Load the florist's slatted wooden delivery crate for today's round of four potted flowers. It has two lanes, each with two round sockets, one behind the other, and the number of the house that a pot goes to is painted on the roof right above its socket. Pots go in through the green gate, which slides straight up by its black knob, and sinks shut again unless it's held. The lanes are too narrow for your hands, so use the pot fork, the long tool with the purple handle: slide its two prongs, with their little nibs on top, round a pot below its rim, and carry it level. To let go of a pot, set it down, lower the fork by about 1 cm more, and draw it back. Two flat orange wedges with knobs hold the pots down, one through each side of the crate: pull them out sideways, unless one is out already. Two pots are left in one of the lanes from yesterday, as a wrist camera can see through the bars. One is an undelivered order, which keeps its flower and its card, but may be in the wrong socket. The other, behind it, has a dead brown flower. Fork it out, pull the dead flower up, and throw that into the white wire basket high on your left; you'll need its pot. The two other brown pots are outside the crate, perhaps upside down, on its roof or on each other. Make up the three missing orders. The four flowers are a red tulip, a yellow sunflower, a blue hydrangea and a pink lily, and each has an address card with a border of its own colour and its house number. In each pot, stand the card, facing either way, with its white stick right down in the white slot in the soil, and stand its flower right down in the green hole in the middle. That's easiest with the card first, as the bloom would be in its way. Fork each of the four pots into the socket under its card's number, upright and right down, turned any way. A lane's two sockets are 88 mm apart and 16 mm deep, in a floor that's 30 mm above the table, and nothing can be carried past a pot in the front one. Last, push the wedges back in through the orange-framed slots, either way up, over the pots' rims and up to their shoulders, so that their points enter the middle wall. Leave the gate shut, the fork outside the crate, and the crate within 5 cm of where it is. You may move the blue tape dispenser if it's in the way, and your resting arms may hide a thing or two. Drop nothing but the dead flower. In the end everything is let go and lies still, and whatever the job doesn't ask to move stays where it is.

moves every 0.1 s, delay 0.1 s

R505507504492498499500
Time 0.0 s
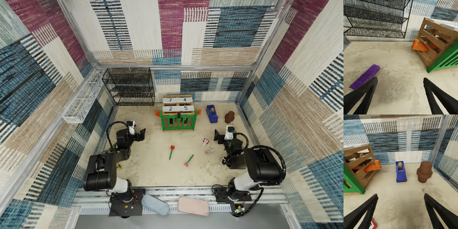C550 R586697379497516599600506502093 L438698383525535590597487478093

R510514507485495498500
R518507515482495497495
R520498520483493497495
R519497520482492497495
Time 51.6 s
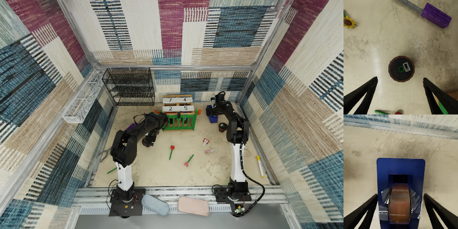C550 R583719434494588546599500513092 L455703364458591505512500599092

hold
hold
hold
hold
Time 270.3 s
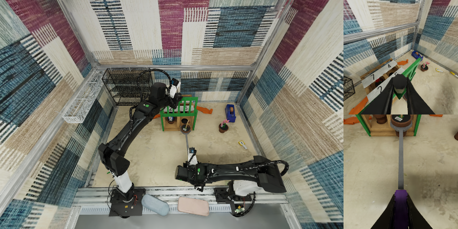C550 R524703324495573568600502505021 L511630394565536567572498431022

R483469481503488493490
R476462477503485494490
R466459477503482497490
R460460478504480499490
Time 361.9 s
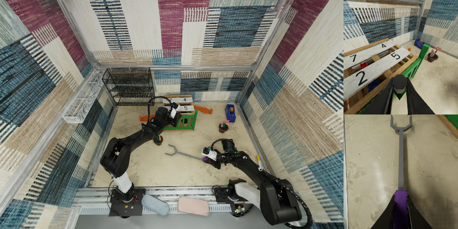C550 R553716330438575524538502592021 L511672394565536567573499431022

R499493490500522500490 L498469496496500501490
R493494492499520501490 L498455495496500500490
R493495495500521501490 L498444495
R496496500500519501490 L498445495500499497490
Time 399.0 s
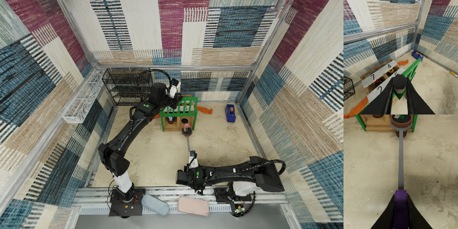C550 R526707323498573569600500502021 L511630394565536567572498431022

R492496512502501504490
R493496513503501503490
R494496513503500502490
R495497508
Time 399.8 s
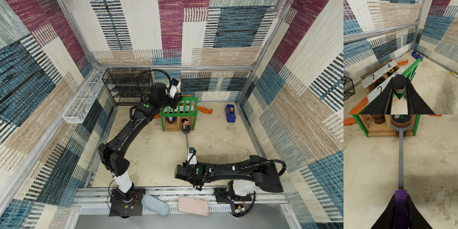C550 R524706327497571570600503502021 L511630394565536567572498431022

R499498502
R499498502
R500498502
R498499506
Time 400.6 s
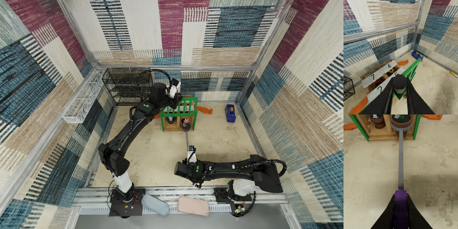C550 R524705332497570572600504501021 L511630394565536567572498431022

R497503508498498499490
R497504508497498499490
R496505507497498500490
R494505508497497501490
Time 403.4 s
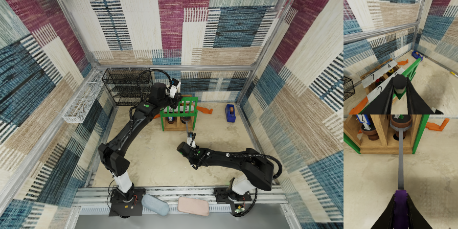C550 R526707354499568573600500501021 L511631394565536567572498431022

R492501500498499505490
R492501500498499505490
R492501500498499505490
R493500500499499505490
R494499500500499504490
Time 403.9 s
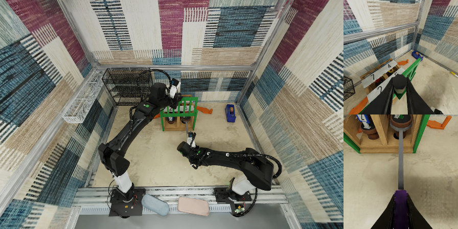C550 R525708354497570572600503502021 L511631394565536567572498431022

R496498500
R498499500
hold
hold
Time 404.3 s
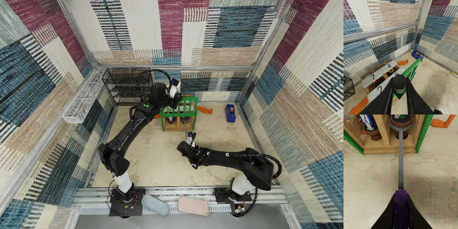C550 R524708354495569572600505502021 L511631394565536567572498431022

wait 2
R502504498499500498490
R502508498498500497490
R502509498498500497490
R503512498498500496490
R503512498497500496490 L500498500
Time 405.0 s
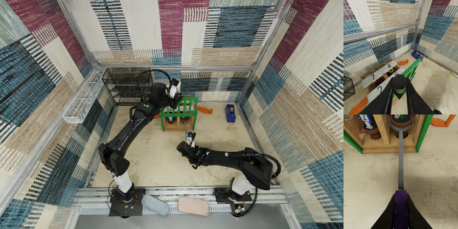C550 R524709354496570571600504502021 L511631394565536567572498431022

R503511498498500496490
R503511498498500496490 L500498500
R503511498498500496490 L500498500
R503509498498500497490 L500498500
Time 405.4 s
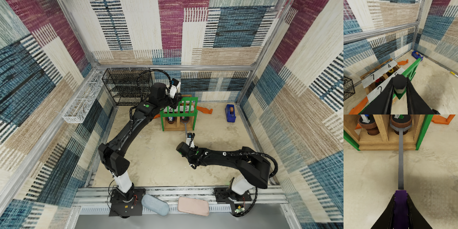C550 R524712354497571570600502502021 L511631394565536567572498431022

R502506498498500497490
R503505498498500497490
R503505498498500497490 L500498500
R503506498498500497490 L500498500
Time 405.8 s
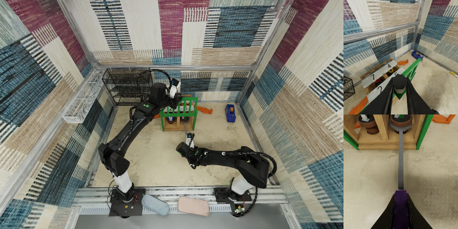C550 R524712354497571570600502502021 L511631394565536567572498431022

R503506498498500497490 L500498500
R503505498499500497490 L500498500
R503503498 L500498500
R503502498 L500498500
R503501499
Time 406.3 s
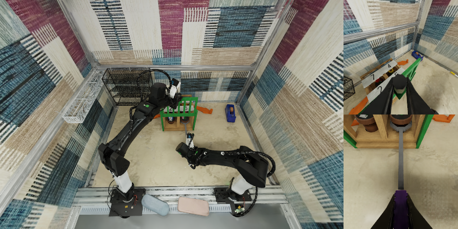C550 R525713354498572570600500502021 L511631394565536567572498431022

R502501499
L500498500
L500498500
L500498500
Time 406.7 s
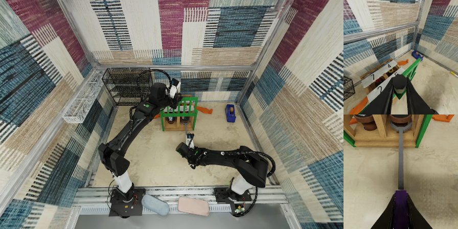C550 R525713354499572569600500502021 L511631394565536567572498431022

L500498500
R503503492500501499490
R505507484499501498490 L500498500
R506508479
R507509476 L500498500
R508507477 L500498500
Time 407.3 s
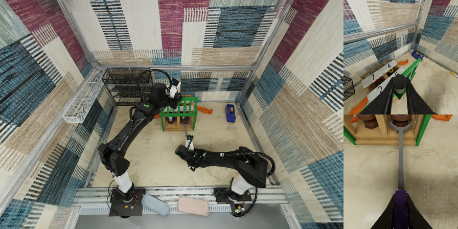C550 R525715349500572569600499502021 L511631394565536567572498431022

R508504478 L500498500
R508501479 L500498500
R509500479 L500498500
R508497479500502500490 L500498500
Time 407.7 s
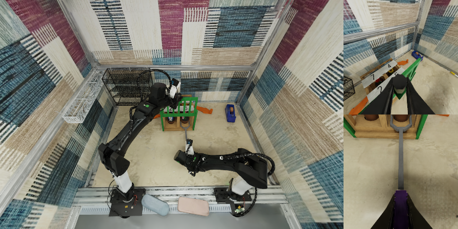C550 R524716343500572569600498502021 L511631394565536567572498431022

R507496479 L500498500
R508495476 L500498500
R508493475 L500498500
R509492474 L500498500
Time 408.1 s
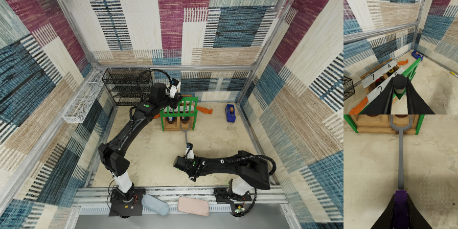C550 R524715336501572569600498502021 L511631394565536567572498431022

R510492475 L500498500
R511491476501502501490 L500498500
R511490477501502501490 L500498500
R515489477501504501490 L500498500
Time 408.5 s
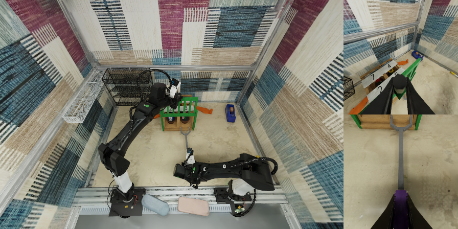C550 R524713328499572569600499502021 L511631394565536567572498431022

R520490476501506500490 L500498500
R530492481500512499490 L500498500
R538493487500517498490 L500498500
R539497499500520500490
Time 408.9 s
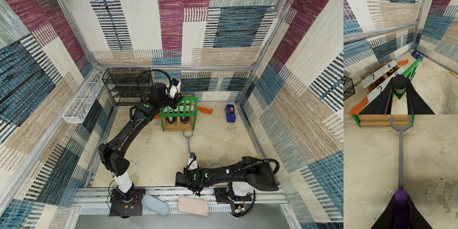C550 R528712321504573569600500494021 L511631394565536567572498431022

R536501506501521501490 L500498500
R531508514501520500490 L500498500
R528513518501518498490 L500498500
R526516517501515496490 L500498500
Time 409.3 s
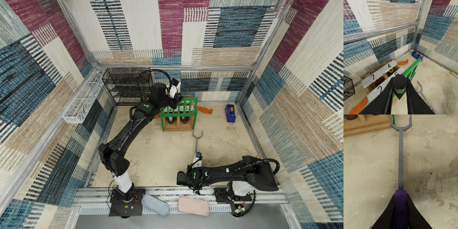C550 R535713325515573567596504474021 L511631394565536567572498431022

R520518512500510495490 L500498500
R517517508500506496490 L500498500
R514515505500504496490 L500498500
R514513503500503495490 L500498500
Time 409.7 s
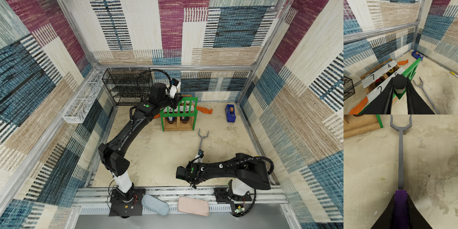C550 R538718329521573565594504465021 L511631394565536567572498431022

R513512503500502495490 L500498500
R513512502500502495490 L500498500
R513512501500501495490 L500498500
R512512500499501494490 L500498500
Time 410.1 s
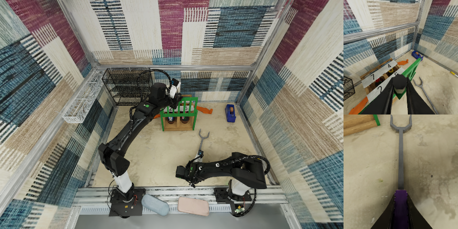C550 R537721330522573565593504463021 L511631394565536567572498431022

R513509500499501494490 L500498500
R513506500499500494490 L500498500
R513503499500500495490 L500498500
R513502498499500495490 L500498500
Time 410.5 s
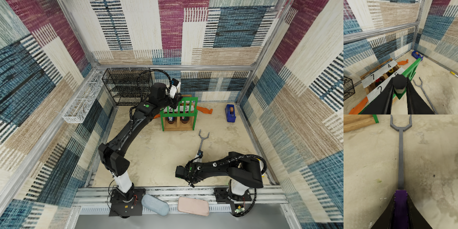C550 R537722330523573565593504463021 L511631394565536567572498431022

R513502498499500494490 L500498500
R514502498499500494490 L500498500
R513502498499500494490 L500498500
R511502498499500495490 L500498500
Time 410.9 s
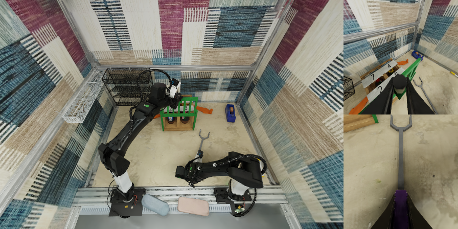C550 R539723330524572565593502463021 L511631394565536567572498431022

R507500499500500497490 L500497500
R505500499 L500498500
R504500499 L500498500
R503501499 L500498500
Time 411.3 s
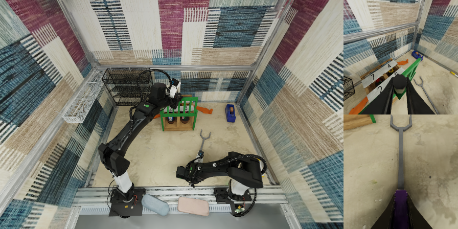C550 R540723330526572565593501463021 L511631394565536567572498431022

R503501499 L500498500
R502501499 L500498500
R502501499 L500498500
R502501499 L500498500
R502501499 L500498500
R502501499 L500498500
R502501499 L500498500
R502501499 L500498500
L500498500
L500498500
L500498500
L500497500
R501501499499499499526 L500504502503500499490
R501501499499499499526 L501510504505499498490
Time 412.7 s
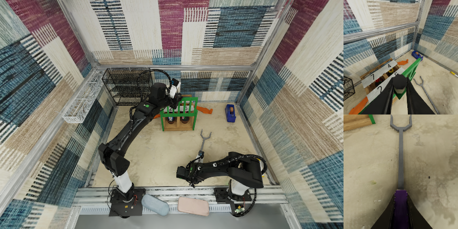C550 R541723330526571565593500462024 L511631394565536567572498431022

R499500500499499500522 L501525504504499498490
R490498502500500504500 L501533504505499498490
R488497502501500505500 L501529504505499498490
R488498502501500505500 L500530504505499498490
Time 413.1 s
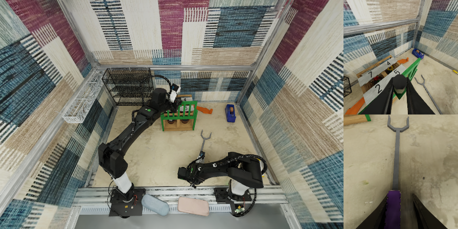C550 R543723329529571564593496463046 L511642394565536567572498431022

R489498502501500505500 L500531504505499498490
R491499502500501504500 L500529504505499498490
R494499501 L500531504504499498490
R497500500 L499533504504499498490
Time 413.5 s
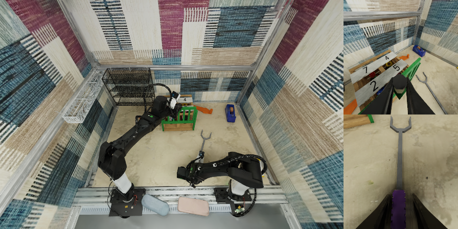C550 R541723330527571565593499463046 L511654394565536567572498431022

L499533503503499498490
R499490493499498499500 L499534503503499499490
R496479487499496497500 L499534502
R498469497499495498500 L498531502502499499490
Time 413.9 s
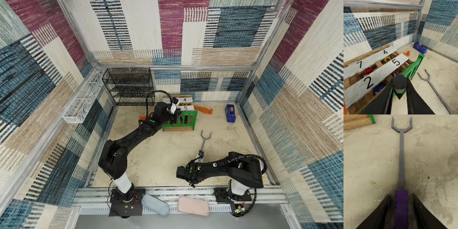C550 R540721329526571565593498464046 L511665394565536567572498431022

R501465508499494500500 L498528502501499500490
R513471524499493499500 L498518502
R518479533499492497500 L497512501
R519487537499490496500 L497509501
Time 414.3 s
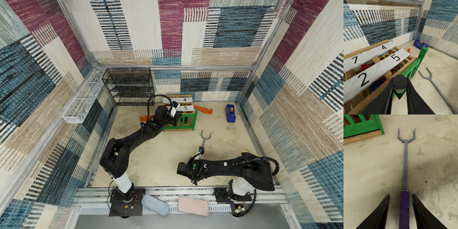C550 R541711335521572566595502467046 L511670394565536567572498431022

R517493537499487496500 L498509501
R513493538499486498500 L497509501501499500531
R509492540500484500500 L497509501501499500531
R501494528501486500500 L497508502502499501525
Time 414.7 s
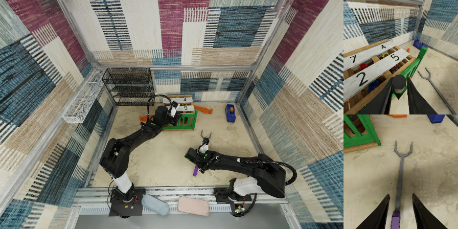C550 R549709347520573566596499473046 L513672391568537563570491429051

R500495529501486500500 L492502509507496504500
R501494532501486501500 L492495513510496505500
R504494531502488502500 L492495513510496505500
R506493534502488502500 L492497511508496505500
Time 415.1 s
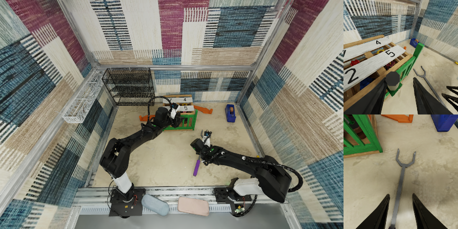C550 R554708356516573566598497480046 L513672391569537563570491429051

R504492536503486502500 L493499509506497504500
R503491537503486503500 L495502506503498503500
R505491541503487503500 L497503503
R502491544503486503500 L498504501
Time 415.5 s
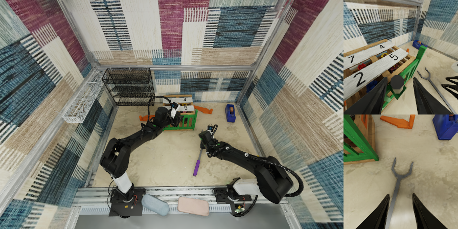C550 R560708365511574566599497487046 L512671393566535566571497430051

R502488548505486503500 L499503500
R503486550506486503500 L494500493
R503486550506485503500 L488499486498501501500
R504487551506485503500 L483496479
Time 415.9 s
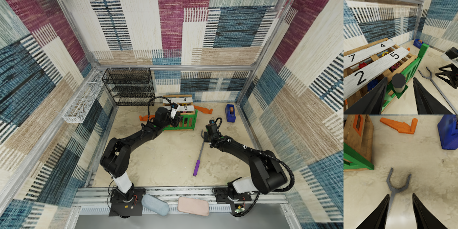C550 R565708378506575566600497495046 L510675392565538566572498431051

R498488537506488503500 L487485482
R499489537506488503500 L481482478500501500500
R502489539505488503500 L476484476499501501500
R506489548505488503500 L468489470498501503500
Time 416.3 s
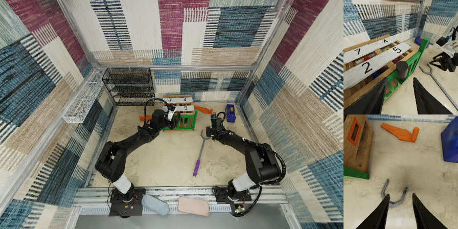C550 R569708388499576565600498503046 L504673388563539567573499432051

R511490551506489502500 L464492471497501503500
R508491548506487502500 L462495473497501504500
R507493547505486502500 L461501475496500505500
R502492534505489502500 L475502480496502504500
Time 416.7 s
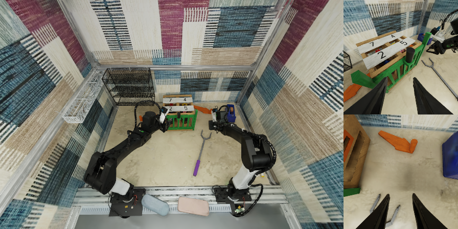C550 R576708402495575566600499509046 L490672383558542569576502435051

R503494533504489502500 L475505483495502504500
R504497534503489502500 L472507486495501504500
R509499542503489502500 L463510485494500505500
R507499530502491502500 L475505486496501503500
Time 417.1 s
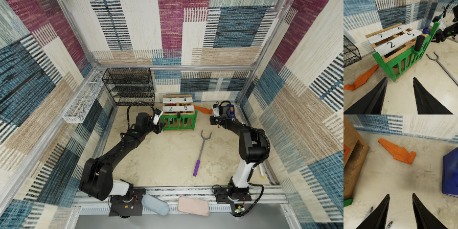C550 R579707414490574567599499516046 L478676381553548570578503438051

R506500528502491502500 L479505488496502503500
R505500532503491502500 L478508491495501503500
R509500542504492502500 L471512493494500503500
R509502533503493502500 L475509494495500502500
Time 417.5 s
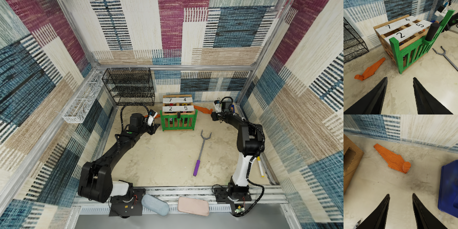C550 R584708424486573567598499521046 L468679382548553570580505441051

R504505525502494502500 L477512496494501502495
R496508520502494502500 L478516500494501502495
R493510523502494502500 L474521504492500502500
R494509518502495502500 L481516503494501501500
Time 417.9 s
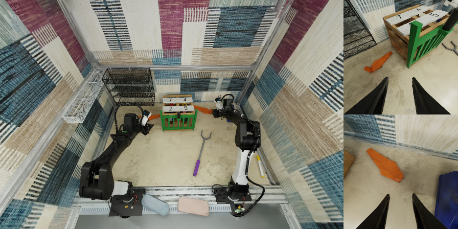C550 R586711431485573567597499523046 L458684383543558569583506444047

R494504511502496502500 L484512507494501500500
R494499506502497502500 L483508512496501500500
R495496506503497502500 L478510518495500500500
R495495506503497502500 L483506513496501499500
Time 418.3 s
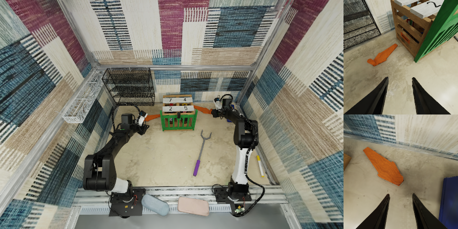C550 R586713432484573566597499524046 L449692388538564567585505447047

R495496506503497502500 L485506513497501498500
R495497505503497501500 L485506516497502498500
R497498504502498501500 L481510522496501498500
R498499503 L486506517497501498500
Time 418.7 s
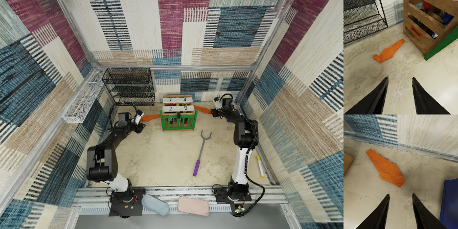C550 R585712433482572567596500526046 L441697394535567565586504449047

R499499503 L488506516497501498500
R500498502 L487506518497501497500
R500498502 L482508526496501497500
L486506518496501497500
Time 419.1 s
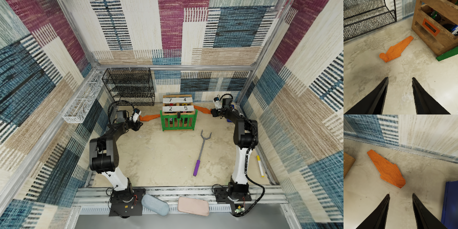C550 R585712434481572567596500527046 L434702401533570564587503451047

L488506518497501497500
L491504519498501496500
L490503524498501496500
L490504520498500496500
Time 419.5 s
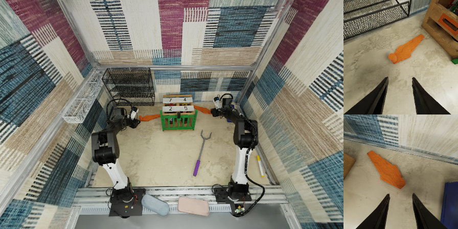C550 R585712434481571568596500527046 L428706408532571563588502453047

L494501514498501496500
L502501510498502496500
L506502509498502496500
L508503507498503496500
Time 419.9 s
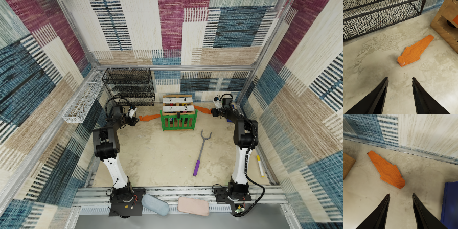C550 R585712434481571568596500527046 L425709413531571563589502454047

L509503506498503496500
L509501507499502496500
L510499507499502496500
L510499508499502496500
